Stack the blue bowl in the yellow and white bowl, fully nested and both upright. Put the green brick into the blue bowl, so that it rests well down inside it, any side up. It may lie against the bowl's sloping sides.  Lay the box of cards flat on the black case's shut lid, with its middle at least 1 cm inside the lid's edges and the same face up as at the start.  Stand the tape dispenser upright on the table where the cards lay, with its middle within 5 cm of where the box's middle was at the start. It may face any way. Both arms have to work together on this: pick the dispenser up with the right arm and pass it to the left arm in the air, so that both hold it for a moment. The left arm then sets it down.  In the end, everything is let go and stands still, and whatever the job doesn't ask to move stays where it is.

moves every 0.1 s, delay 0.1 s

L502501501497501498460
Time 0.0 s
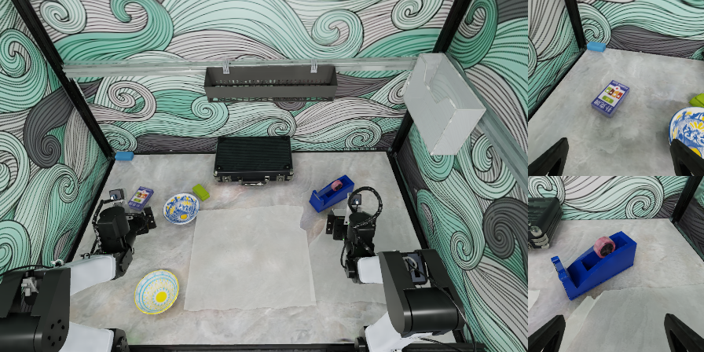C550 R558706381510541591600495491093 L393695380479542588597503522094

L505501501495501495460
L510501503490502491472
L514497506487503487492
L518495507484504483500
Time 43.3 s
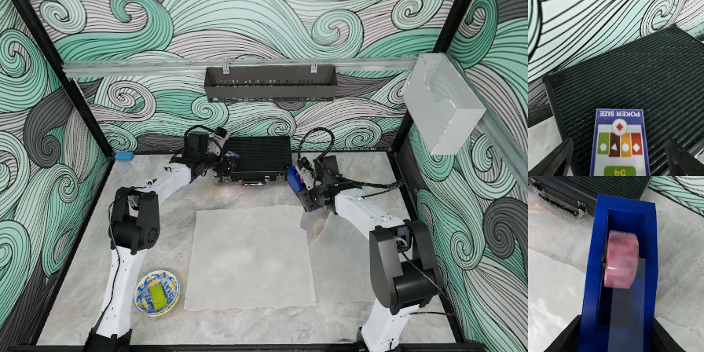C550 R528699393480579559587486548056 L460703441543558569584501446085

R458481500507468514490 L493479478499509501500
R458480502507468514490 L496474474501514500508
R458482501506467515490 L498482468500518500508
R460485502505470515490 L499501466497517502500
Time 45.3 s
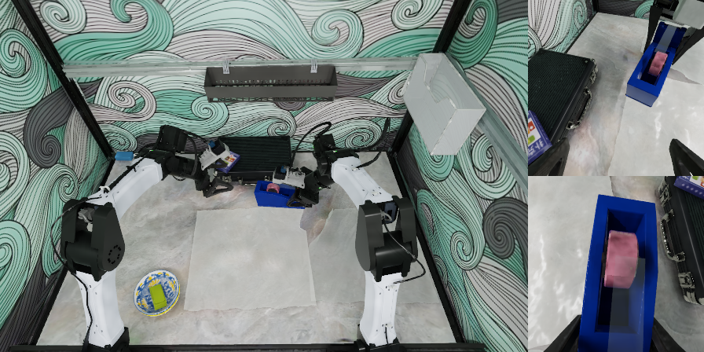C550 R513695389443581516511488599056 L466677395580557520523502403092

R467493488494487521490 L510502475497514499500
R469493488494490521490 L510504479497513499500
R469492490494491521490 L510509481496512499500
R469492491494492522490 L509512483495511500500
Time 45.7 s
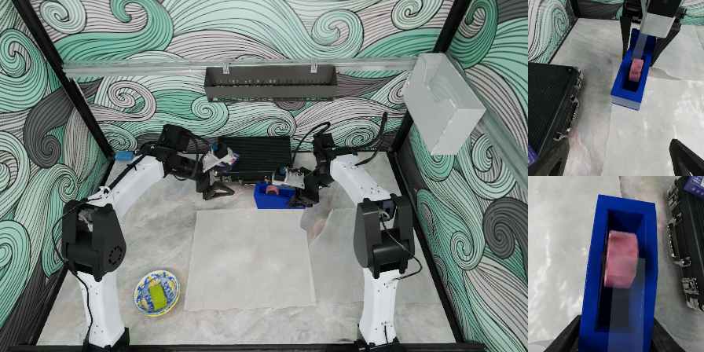C550 R513695389443581512505489599056 L469674390582556512511505401092

R469492492494493522490 L509516485494510500500
R469492492494493522490 L508521486493510500500
R469492492494493522490 L509525486492509500500
R469492492494493522490 L507527488491508501500
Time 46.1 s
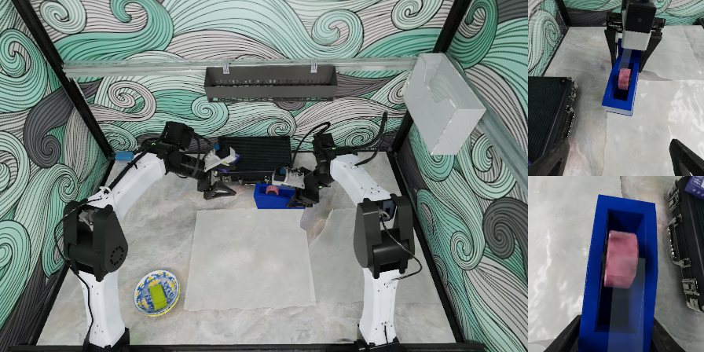C550 R512695388442581512505489599056 L471671388583555507504507400092

R469492492494493522490 L505525490492506501500
R469492492494493521490 L503522493492504501500
R471491493494493521490 L501521494492503500500
R473488493496494519490 L501521495492503500500
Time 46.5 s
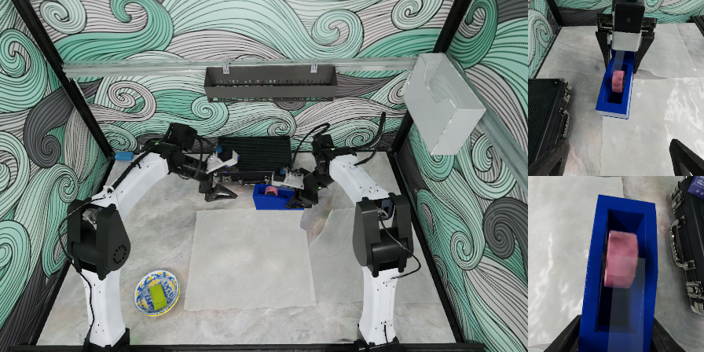C550 R511697388441580510504491600056 L473672386583556504500507400092

R474483493497494519490 L502521495492503500500
R475482493497494519490 L502521495492503500500
R475482493497494519490 L502521495492502500500
R475482493497494519490 L501522495492502500500
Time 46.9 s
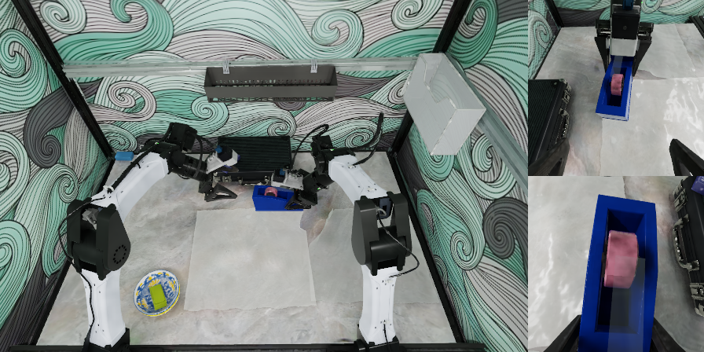C550 R511697388440580509504492600056 L473672386583556503500507400092

R475484492497495518490 L501522496492502500500
R476485491496495518490 L501522496492502500500
R476485491496495518490 L501522496492502500500
R476485491497495518490 L501522496492502500500
R476485491496495518490 L501522496492502500500
R476485491496495518490 L501521496493502501500
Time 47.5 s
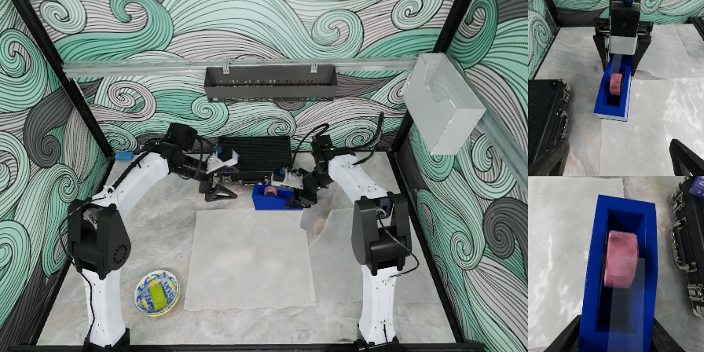C550 R511697389440579509504491600056 L473673386583555502499506400092

R476485491496495518490 L500515496495501501500
R476485491496495518490 L500507496497501500500
R476485491496495518490 L500503496
R476485491496495518490 L500503496
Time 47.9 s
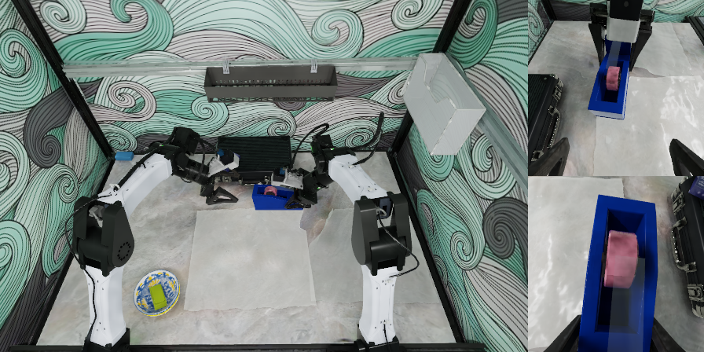C550 R511697389440579509504491600056 L473677386583556499498501400092

R476485491496495518490 L499503497
R477486491497495517490 L499503497
R479487492497495516490 L499503497
R482488493497496514490 L499504497
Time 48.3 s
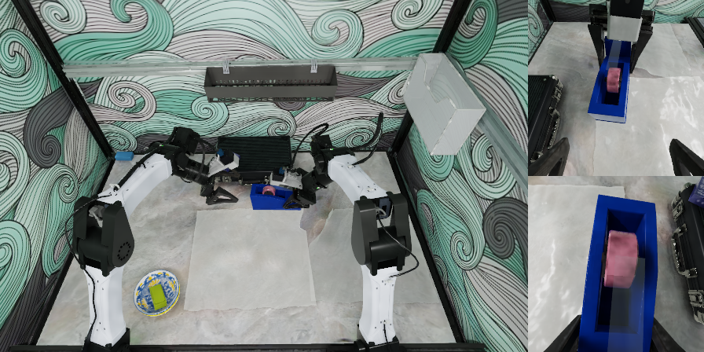C550 R509696388437577508503492600056 L473677386583555499498501400092

R485490493497497513490 L499504497
R486490494497497512490 L499504497
R486490494497497512490 L499504498
R486490493496497512490 L499504497
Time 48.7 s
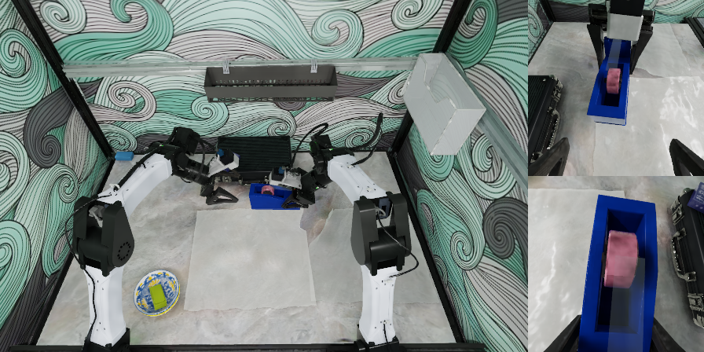C550 R508696388436576508502491600056 L473677386583555499498501400092

R486490493496497512490 L499503498
R486490493496497512490 L502509501498503499500
R486490493497497512490 L504513504498505496500
R486489493497497512490 L514522508498508493500
R487489493497497512490 L522527509498510491500
R488490494497497511490 L520519507500509492500
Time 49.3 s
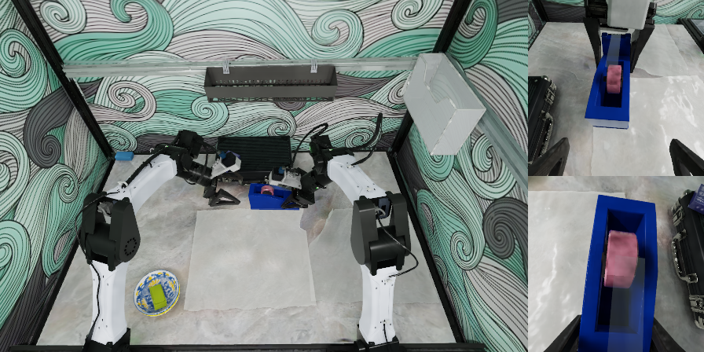C550 R508696388435575507502492600056 L475682387585552493493498400092

R488490494497497511490 L526513502502507494500
R489491494497497510490 L529506498503504496500
R489491494497497510490 L527501499504502496500
R489490494498497510490 L525505500502501497500
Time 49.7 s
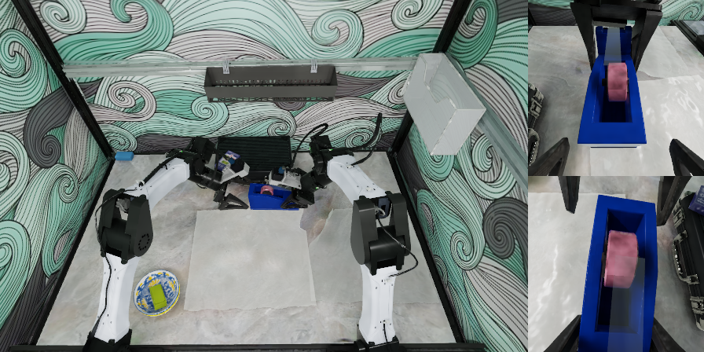C550 R507696388434575507502492600056 L482688388587548487486499401092

R489489494498498510490 L519510500
R489489494498498510490 L515511501
R489489494498498510490 L512512501
R489489494498497510490 L508510501498498501460
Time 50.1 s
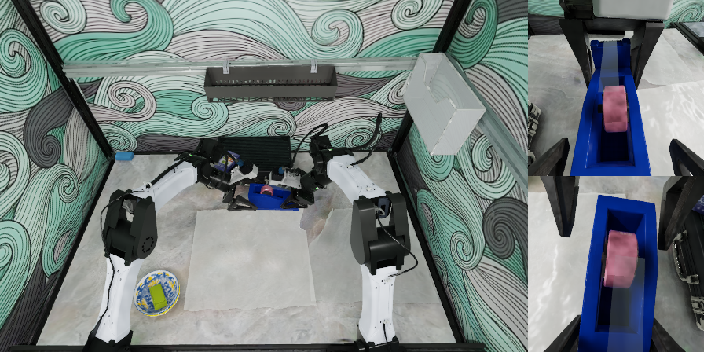C550 R507696388434575507502493600056 L489689387588547487484502401092

R489489494498497510490 L505509502498498501460
R489489494498497510490 L502508501498498501460
R490489496498498510490 L501508499498499501460
R490489496498498510490 L501508499498499501460
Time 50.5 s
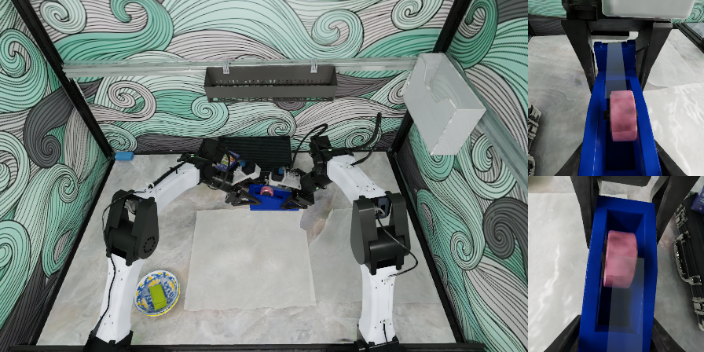C550 R507696387434575506501493600056 L490690387588546488485502401053

R490489496499498510490 L501507499498499501460
R490489496498498510490 L501507499498499501460
R490489496498498510490 L501499499
R490489496499498510490 L501491499
R490489496499498510490 L501491499
R490489496499498510490 L501491499
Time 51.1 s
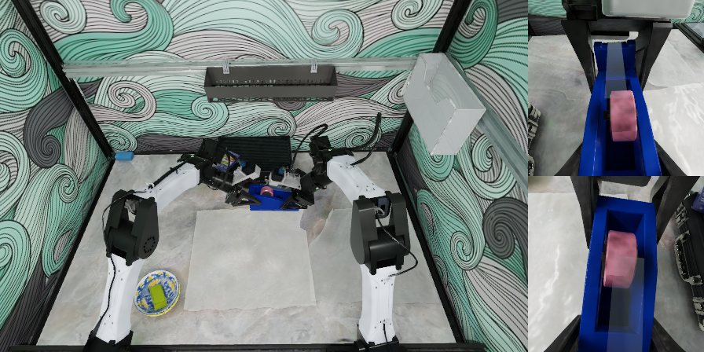C550 R507696387434575506501493600056 L490690387588546487485502401053

R490489497499498509490 L501492500
R490490497499498509490 L501492500
R491490497499498508490 L502493500
R491491497499498508490 L502494500
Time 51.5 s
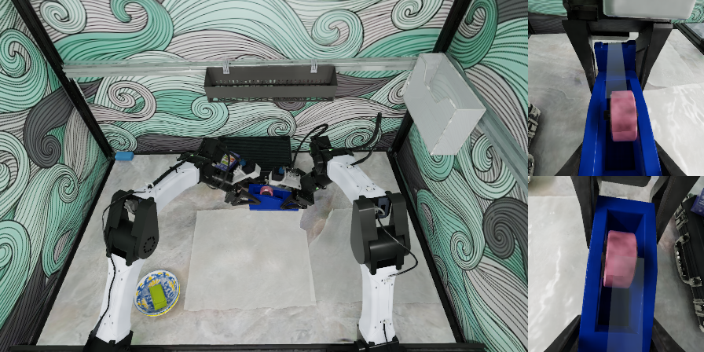C550 R507696387433574506501494600056 L490689387587547487485501401053

R491491497499498508490 L502494500
R491491497499498508490 L502495500
R491491497499498508490 L502494500
R491491497499498508490 L502494500
R491491497499498508490 L502494500
R491491497499498508490 L502494500
R491491497499498507490 L502495500
R492492497499498507490 L502496500
R492493497499498506490 L502496500
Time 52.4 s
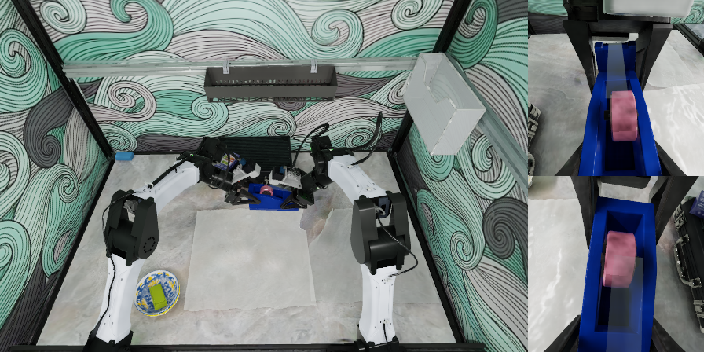C550 R507695387431573505502494600056 L490688387587547487485500401052

R492493497500498505490 L502497500
R492493497500498505490 L502496500
R492493497500498505490 L502497500
R492493497500498505490 L502497500
R492493497500498505490 L502497500
R492493497500498505490 L502497500
R493493497500498504490 L502497500
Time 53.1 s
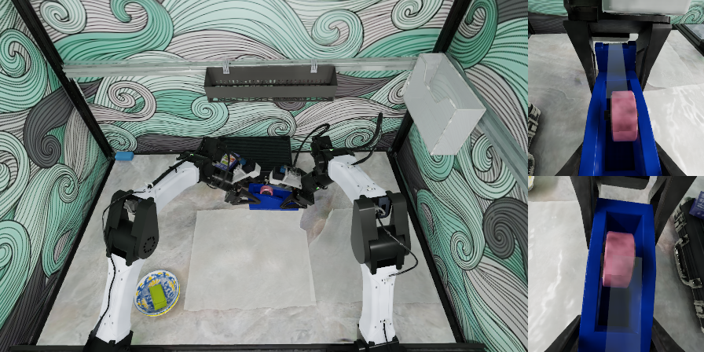C550 R507695387431572505502495600055 L490688387587547487486500401052

R493494497500498504490 L502497500
R493494497500498504490 L502498500
R493494497500498504490 L502498500
R493495497500498503490 L501498500
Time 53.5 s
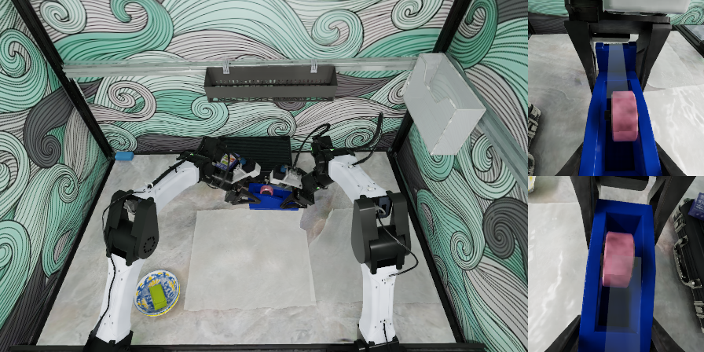C550 R507695387430571505502495600055 L490688387587547487486500401052

R493495497500498503490 L501498500
R493495497501498503539 L500483500503501496490
R493495497501498503539 L499468500506503492490
R494497497500498502532 L499453500509504488490
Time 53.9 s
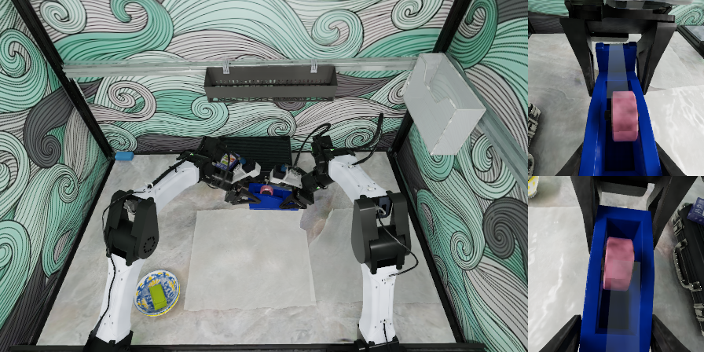C550 R504693387426567504501495600076 L490688387587547487486498401052

R508508499499502493500 L500452501511505487490
R516514501499504488500 L500452502511505487490
R519519502499505485500 L500453501511505487490
R528518501499505484500 L490456502511505487490
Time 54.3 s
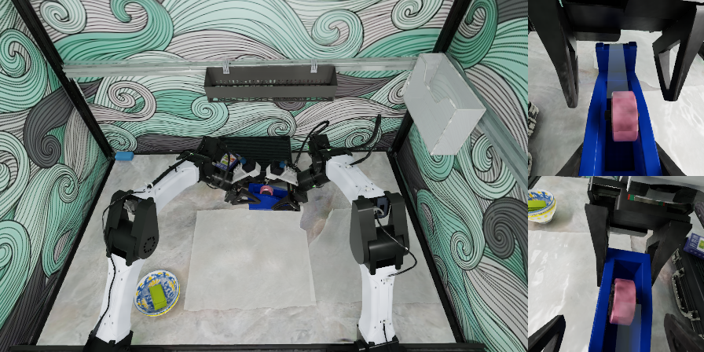C550 R499688386419558501497493600093 L490688387587548487487498401052

R537515501498505484500 L480459503510505487490
R549512500498505484500 L468460504510501488490
R560510500498505484500 L457462506510496488490
R562513497496505483500 L457462505511494489490
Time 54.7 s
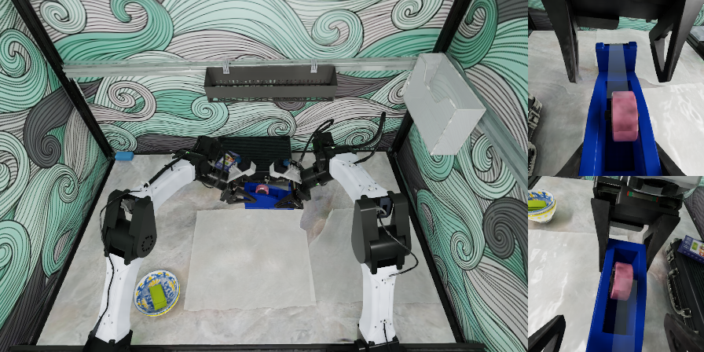C550 R503686388418557503497490600093 L484689388587547488488496401052

R561517492495504483500 L458458505513491489490
R560520489494502483500 L461453508516489490490
R557524487492501483500 L465454509517489491490
R552525487492501484500 L464456512517487492490
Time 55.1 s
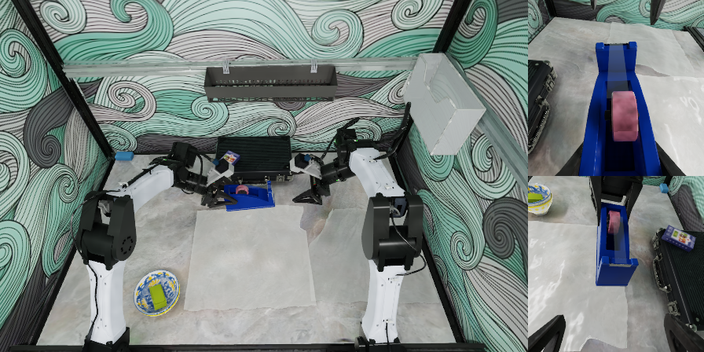C550 R516682390418557508501486599093 L470689388588547499502494400052

R545530486490501484500 L459460515517485494490
R537536485488500484500 L460464515516485495490
R530537486487500484500 L458465516516484496490
R525536486487500484500 L458464517517484497490
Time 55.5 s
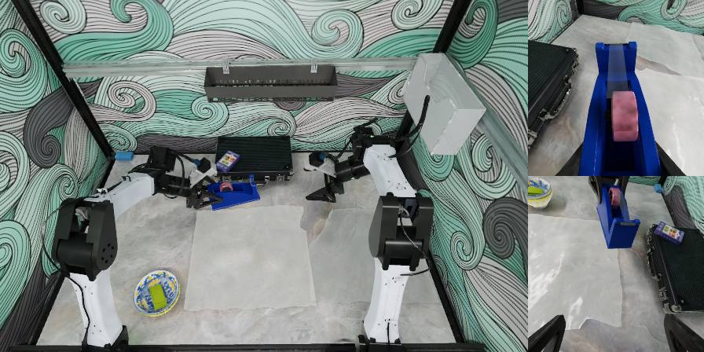C550 R524680390419557511501483599093 L457688389587547515519495402052

R523536486487501484500 L461463515517485497490
R522535487487501484500 L459462516517485498490
R522535488487502484500 L457462516518484499490
R522535488487502484500 L460463515518485499490
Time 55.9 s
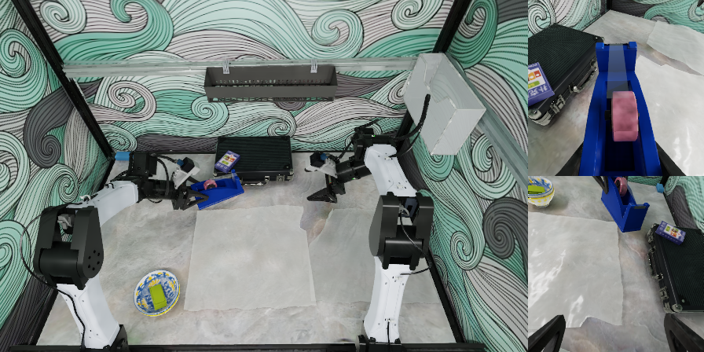C550 R525680390419557510500483599093 L445689391582549530537494407052

R522535488487502484500 L457464516518484500490
R522535488487502484500 L456463517518483501490
R522535488487502484500 L458463517518484501490
R522535488487502484500 L455462517518484502490
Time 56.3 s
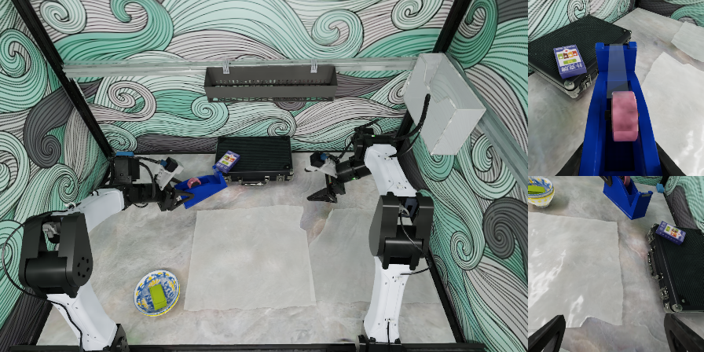C550 R525680390419557510500483599093 L433689393574550544554494416052

R522535488487502484500 L453461518519483503490
R522534489488502484500 L456461517519484503490
R520530491491501485500 L454461517519483504490
R516524492494500486500 L452460517519483505490
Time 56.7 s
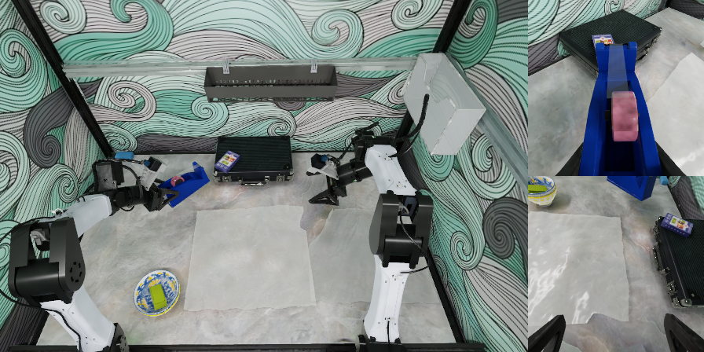C550 R526683389420559507501489599093 L420689395564552557569494428052

R514521493495500487500 L454459517519484505490
R513520493496500487500 L451458517520483506490
R513520494496500487500 L450457517520482506490
R513520494496500487500 L453457517520483507490
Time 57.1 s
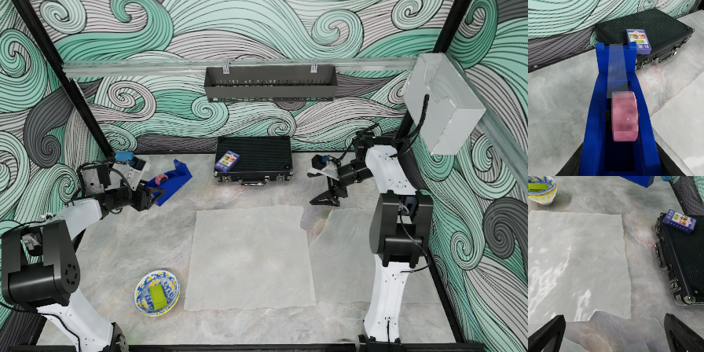C550 R527684388420560507501490600093 L408690396552554567581495441052

R513520494496500487500 L450458518520482508490
R513520494496500487500 L448459518520481508490
R513520494496500487500 L449460517520482509490
R512518494496500488500 L451470518519483509490
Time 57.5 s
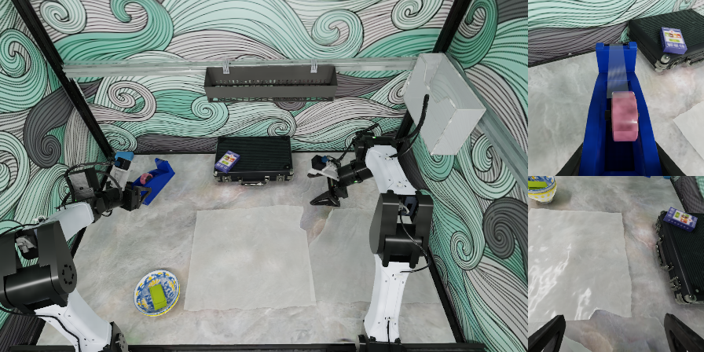C550 R527684388421561506501491600093 L395691398538555574590496457052

R511515495497500490500 L454479519519485510490
R509511497498500492500 L455489520519486510490
R508509498499500493500 L464487519518490509490
R507508498499500493500 L471495518517492509490
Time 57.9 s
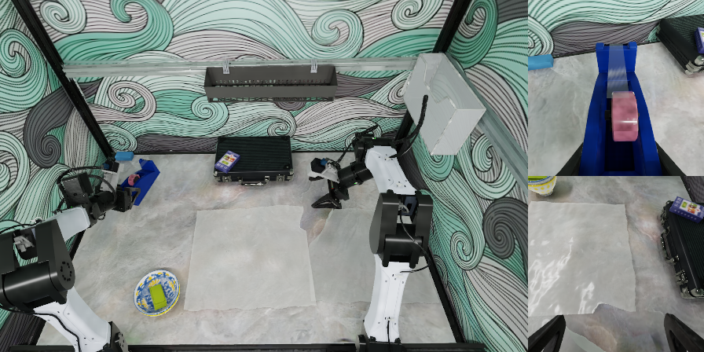C550 R529687387423564505501493600093 L385696399525555580596498471052

R507508498499500494500 L476498518518495509490
R507507499499500494500 L480495519519497510490
R507507499499500494500 L482493518518498510490
R507507499499500494500 L482487518519498510490
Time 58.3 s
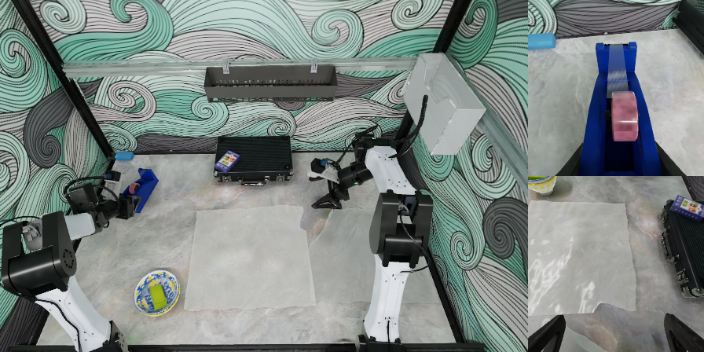C550 R529687387424564505501493600093 L383707399522557580597497475052

R507507499499500494500 L482482519520498510490
R507507499500500494500 L482480517518498510490
R506506500500500495500 L483481513515498509490
R505505500500500495500 L484482510513498508490
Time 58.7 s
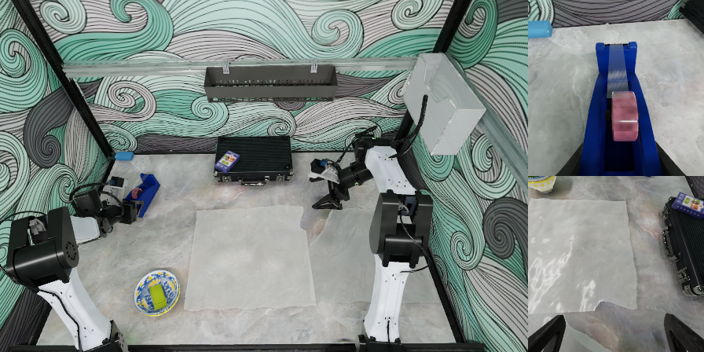C550 R529687387425566504500494600093 L382713400521556580597498476052

R505505500500500496500 L484486508511497508490
R505504500500500496500 L484486508510497508540
R505504500500500496500 L484485508510498508540
R504504500500500496500 L485486507509498507534
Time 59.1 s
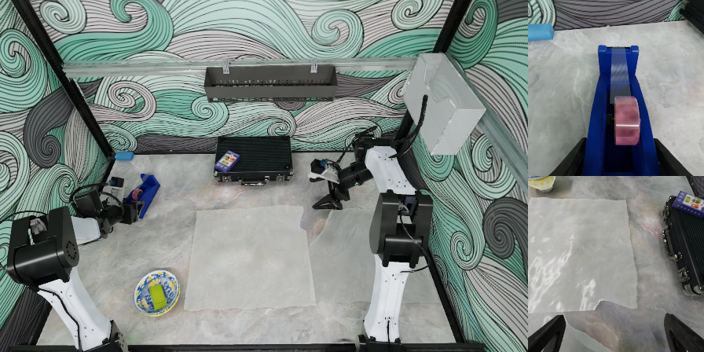C550 R529687387425566504500494600093 L382713400520554582597500476074

R504504500500500496500 L486491504506497506500
R504504500500500496500 L487494502505497506500
R504504500500500496500 L487494501505498506500
R504504500500500496500 L487495501504498505500
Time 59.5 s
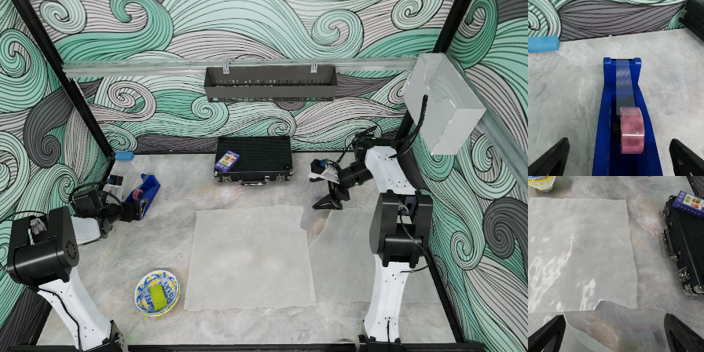C550 R529688386425566504500494600093 L382711402520551584597502476092

R504503500500500497500 L487497500503498505500
R503502500 L487489495503498505500
L486482491503498505500
L486469484503498505500
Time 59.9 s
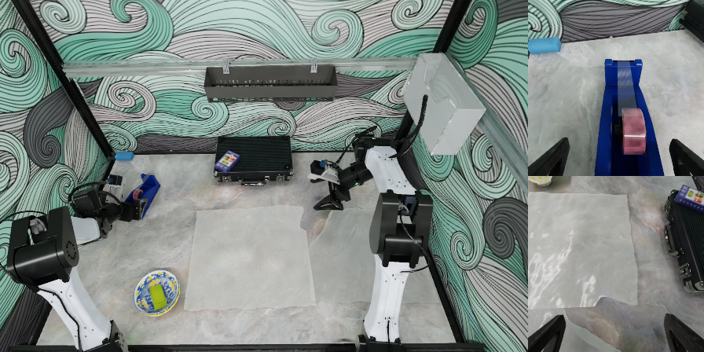C550 R530688386427568504500494600093 L381710402519550584597502476092

L487458477503498505500
L489460476503499505500
L491467476501499505500
L492479477499500505500
